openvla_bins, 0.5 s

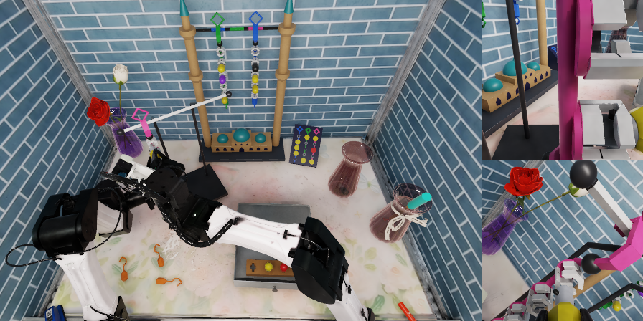R -223 -9 669, -44 -66 61, 59 -72 -35, 21. L -240 77 870, 88 -37 29, 47 65 -60, 20. Camera 847, -3 -65 -76

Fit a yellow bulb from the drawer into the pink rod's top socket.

130 125 131 128 128 128 29 128 128 128 128 128 128 23
